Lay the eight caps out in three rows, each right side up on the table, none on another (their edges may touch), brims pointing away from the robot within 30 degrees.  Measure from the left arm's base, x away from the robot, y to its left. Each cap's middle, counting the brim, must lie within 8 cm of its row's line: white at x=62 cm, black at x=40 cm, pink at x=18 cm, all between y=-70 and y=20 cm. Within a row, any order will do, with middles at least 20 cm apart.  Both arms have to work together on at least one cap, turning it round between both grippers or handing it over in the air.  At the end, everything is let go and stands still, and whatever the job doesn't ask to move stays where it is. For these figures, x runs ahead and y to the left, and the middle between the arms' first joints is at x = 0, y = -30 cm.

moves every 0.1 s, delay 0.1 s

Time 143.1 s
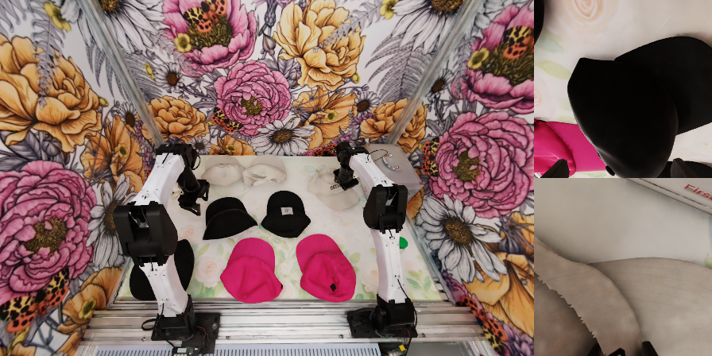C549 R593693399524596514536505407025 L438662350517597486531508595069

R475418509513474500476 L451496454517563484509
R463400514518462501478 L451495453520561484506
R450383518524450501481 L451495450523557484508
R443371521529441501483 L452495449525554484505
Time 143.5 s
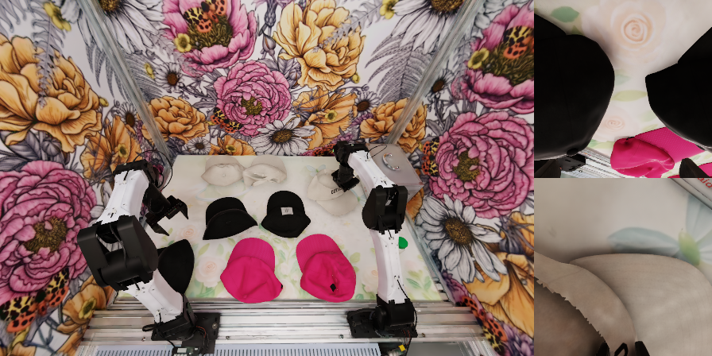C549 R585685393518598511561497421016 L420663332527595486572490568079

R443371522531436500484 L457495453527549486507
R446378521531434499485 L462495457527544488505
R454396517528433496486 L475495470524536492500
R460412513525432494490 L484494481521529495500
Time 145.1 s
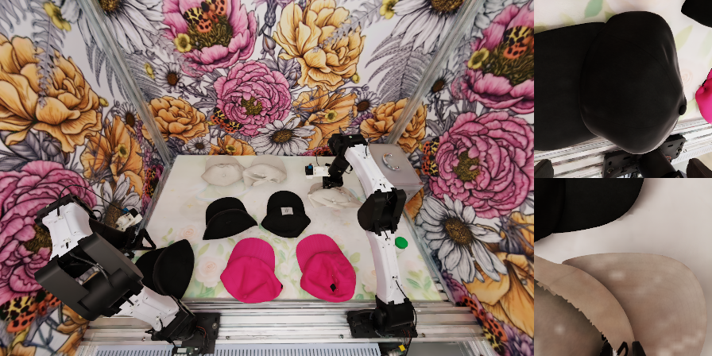C549 R565682381479597490503511599014 L403662313540592498591461516086

R493506526515476509490
R490501531517485508490
R488502531516490508490
R487504530516493507490
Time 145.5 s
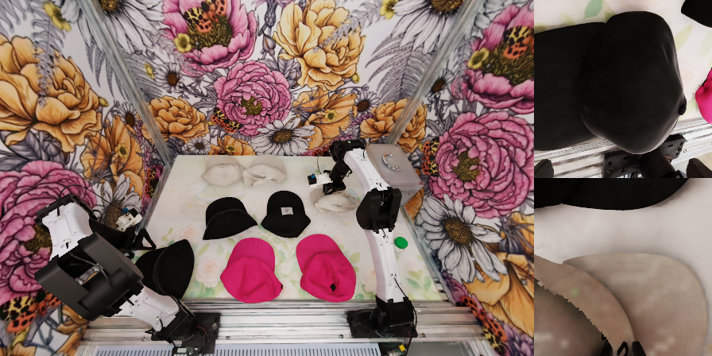C549 R566685381479597486488511599014 L403662313540592498591461515086

R487504530515494507490
R487503529514495507490
R488503531514496507526
R487503531514496507526
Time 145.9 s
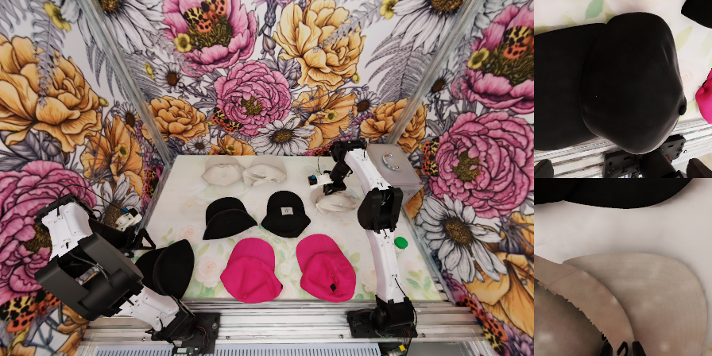C549 R567686381478597487485510598018 L403662314539592498591461515086

R487502530514497507520
R490494526513498506500
R493488526514498504500
R494485525514499503500
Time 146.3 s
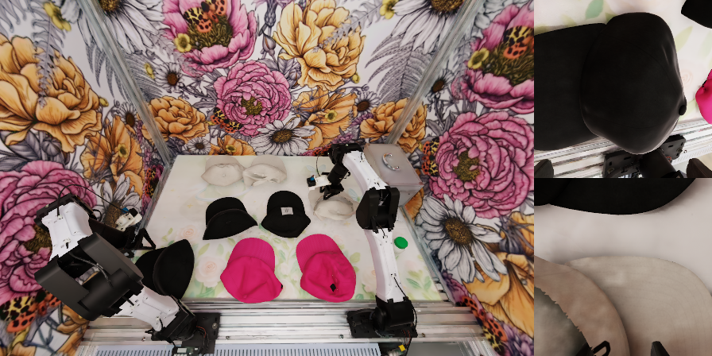C549 R565690383475596487483509598039 L403662314539592498591461515086

R495485523513499502500
R497485519511500502500
R498486514509500501500
R498487509506500501500
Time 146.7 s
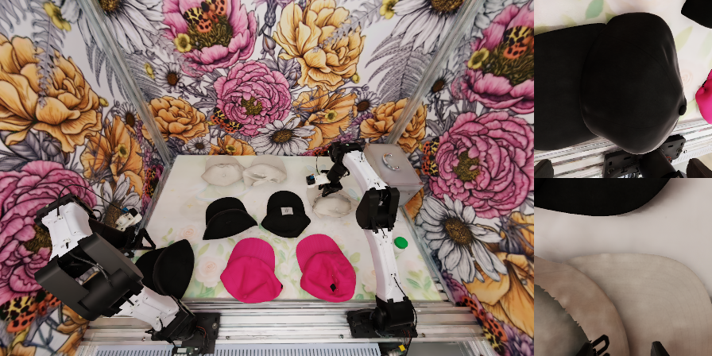C549 R564690388473596494482501598039 L403662314539592498591461516086

R499488504504500500500
R500489501
R500491499
R500491499
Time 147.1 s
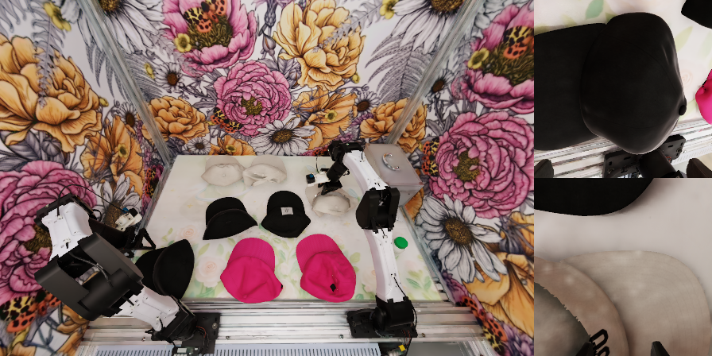C549 R564689389473596497482498598039 L403662314539592498591461516086

R500492498
R500493498
R500494498
R500499498
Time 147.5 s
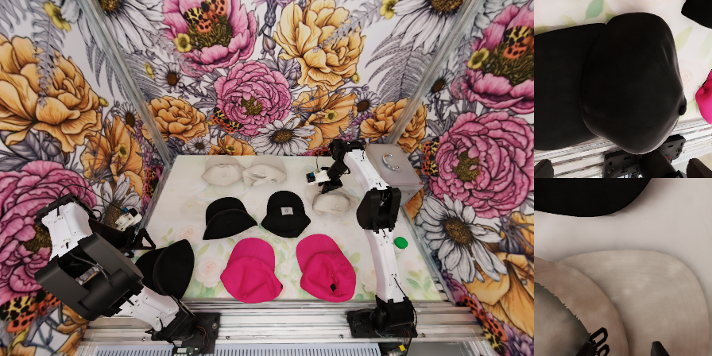C549 R564686390473596499482496598039 L403662314539592498591461516086

R500504497
R500506497
R501506498
R501505498
R501505499
R501505499
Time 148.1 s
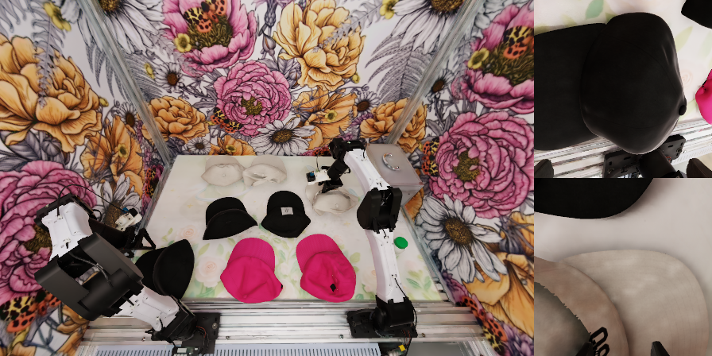C549 R564686389473596498482497598039 L403662314539592498591461516086

R501505500
R501504500
R500504500
R501500500 L502504499
R501497500 L505509499500500501500
R503484500502500501505 L511522497500499502500
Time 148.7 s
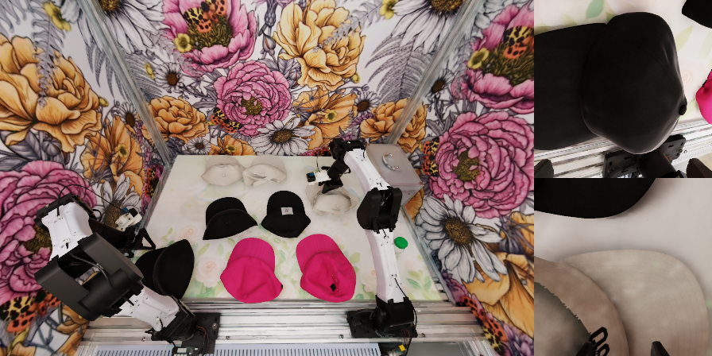C549 R564685389473596498482497598039 L403662314539592499591462516086

R505474501504500501505 L516534495
R507463496506505500511 L515539497499500502500
R507450493509510500509 L510539501500500503500
R506457494508510500505 L502535504501500504500
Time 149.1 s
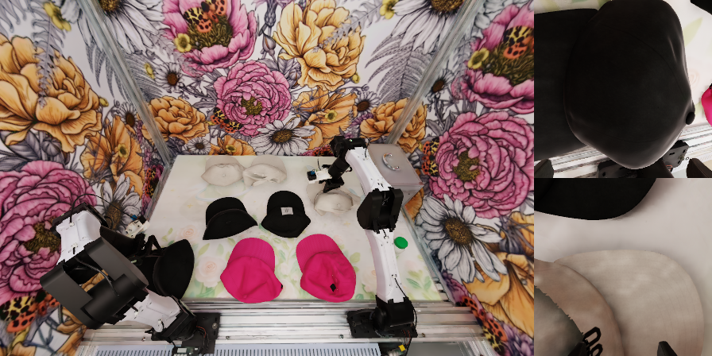C549 R564682387474596498483497599049 L408670311539592497591462517086

R504463503509507500500 L498531503502499503500
R502479510508505501500 L495528504502500503500
R502492508504503500500 L496528503
R502494507504503501500 L497527501
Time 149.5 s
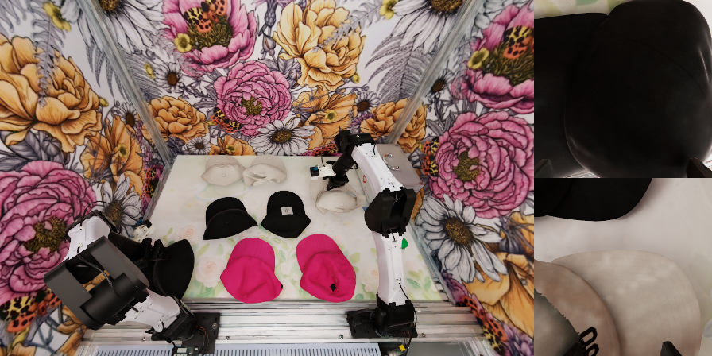C549 R565673385474597504488493599052 L408679311536593499592465517086

R501494506503502501500 L498527500
R501495506503502501500 L498525500
R501494504 L498524500
R501494503 L498520500
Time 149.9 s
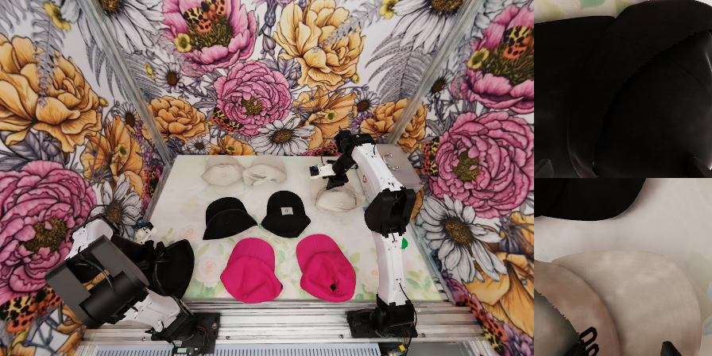C549 R565673386474596506490492599052 L408682311536593499592465517086

R501495502 L498517501
R501495502 L498516501
R500495501 L498515501
R499496500 L498515501
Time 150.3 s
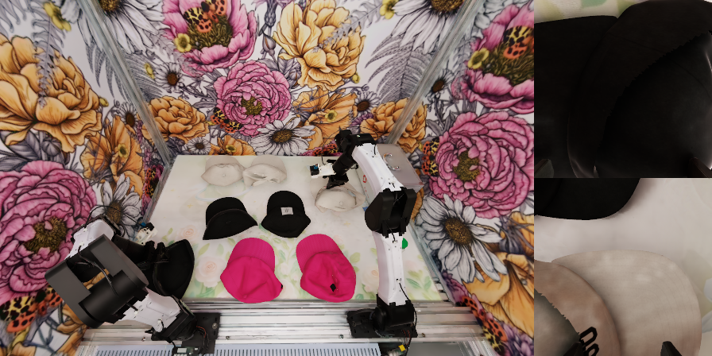C549 R565673387474596507491490599052 L408682311536593499592465517086

R499497499 L498515501
R499498499 L498513501
R499498499 L498508501
R499498499 L498505500
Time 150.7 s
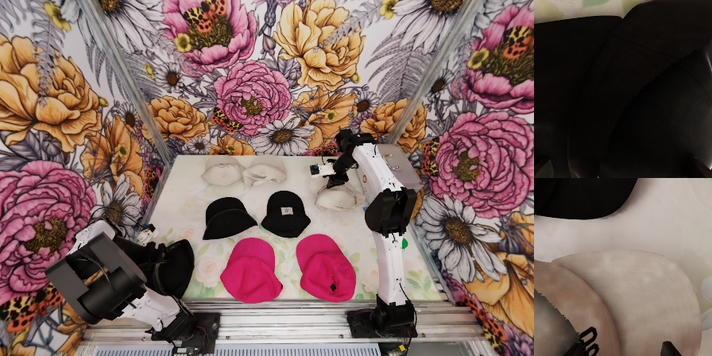C549 R565672387474596507491490599052 L408685311537593498592464517086

R499498499 L499505500
L499504500
L499504500
L499504500
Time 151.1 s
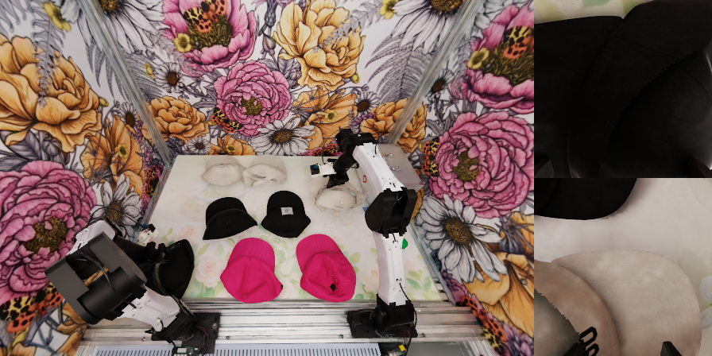C549 R565672387474596507491490599052 L408685311537593498592464517086

L499504500
L499504500
L499504500
L499504500
L499504500
L497507499
L494510499
L492512498
L491512498
L491512497499501500483
L490512497499501501483
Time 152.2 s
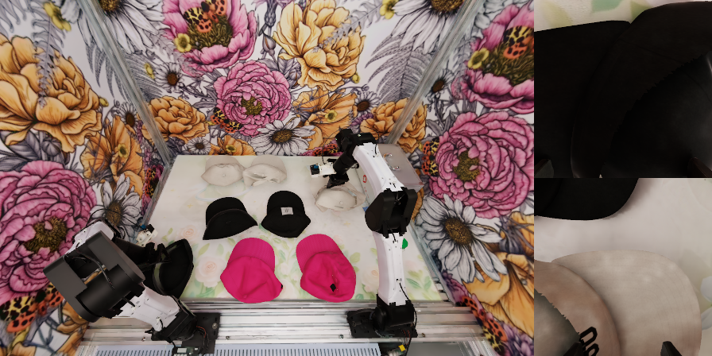C549 R565672387474596507491490599052 L407687312538593500591463518079

L490513496498502501471
L492512496498502501480
L495511496498502500471
L499509496498502499481
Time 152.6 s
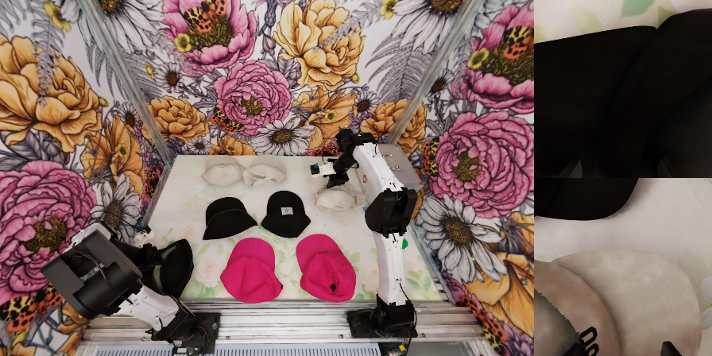C549 R565672387474596507491490599052 L403689311535594500592466518042

L502508496498502498460
L504506496498502497467
L501507495497501499476
L501507495497501499476
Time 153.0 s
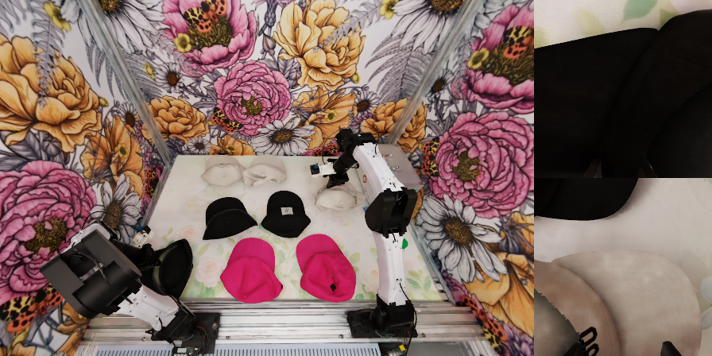C549 R565672387474596508491490599052 L404689312536593501592464517025

L501507495497501499476
L502507495497501499490
L502507495497501499490
L502507495497501499490
L501507495497501499490
L501507495497501499490
L501507495497501499490
L502507495497501499490
L502507495497501499490
L502507495497501499490
L502507495497501499490
R500504499 L502507495497501499490
R501508497 L502507495497501499490
R501517494 L501507495497501499490
R501524492 L501507495497501499490
R500527494 L502507495497501499490
R500528498503499500500 L502507495497501499490
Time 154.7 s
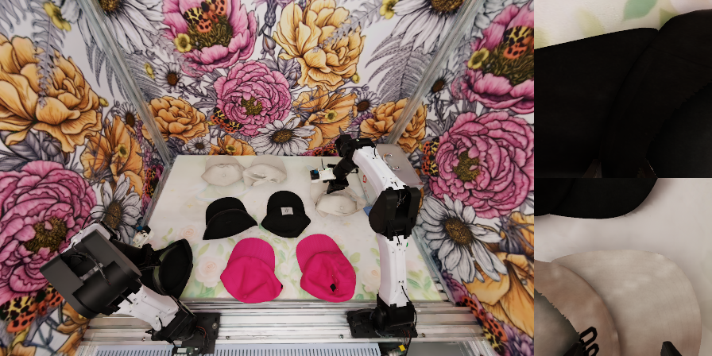C549 R566679382474597503491494599052 L404689312536593501592464517025

R499527502502499500500 L502507495497501499490
R500527503499499500500 L501507495497501499490
R500524502496499500500 L501507495497501499490
R500527500492498500500 L502507495497501499490
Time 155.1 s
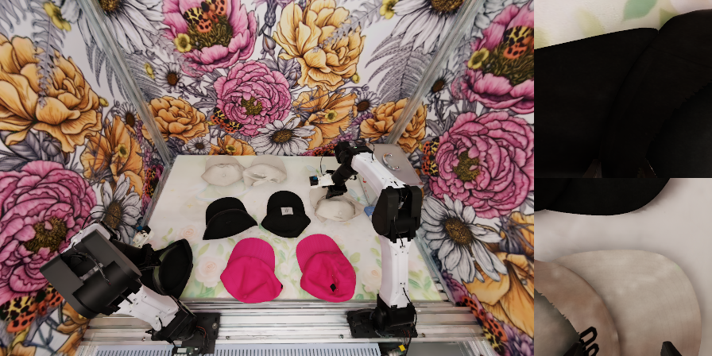C549 R566683382474596504491493599052 L404689312536593501592464517025

R499530499488497499500 L502507495497501499490
R500531496485497499500 L502507495497501499490
R501530491483497499500 L501507495497501499490
R501527487482497499500 L502507495497501499490
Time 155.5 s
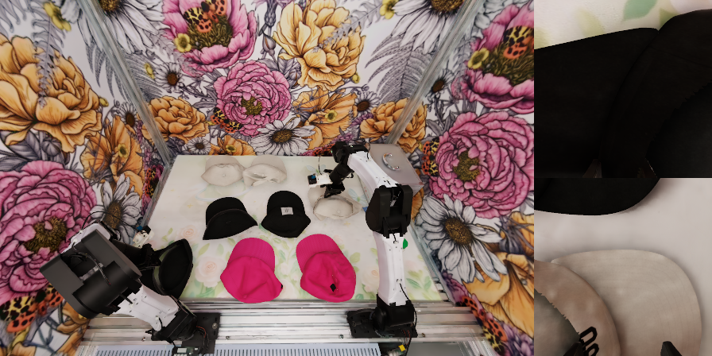C549 R565687385474597499490498599052 L404689312536593501592464517025

R502526486483497499500 L502507495497501499490
R502527485484497499500 L502507495497501499490
R503527482486498499500 L501507495497501499490
R503528482487498499500 L501507495497501499490
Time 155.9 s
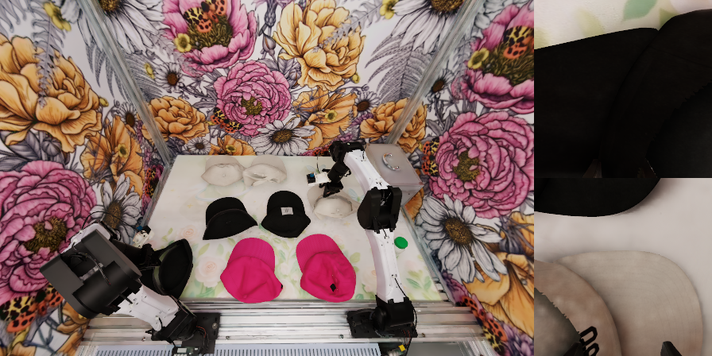C549 R565688386474596493488505599052 L404689312536593501592464517024

R503528483488498499500 L502507495497501499490
R503528483489498499500 L502507495497501499490
R503528484489498499521 L502507495497501499490
R503527485489499499521 L501507495497501499490
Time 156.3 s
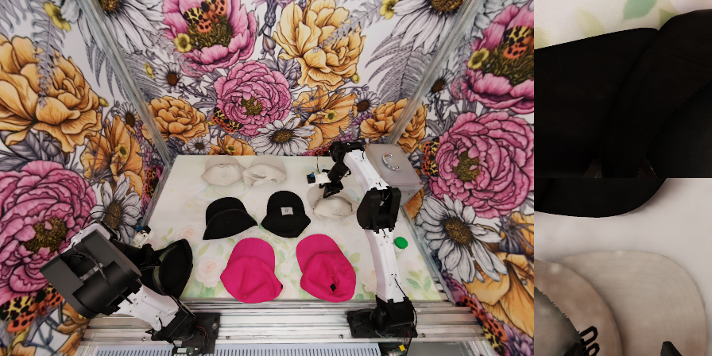C549 R565689384473596490488507599061 L404689312536593501592464517024

R503525487490499499511 L501507495497501499490
R503524488491499499500 L502507495497501499490
R503522489492499499500 L502507495497501499490
R503518492494499498500 L502507495497501499490
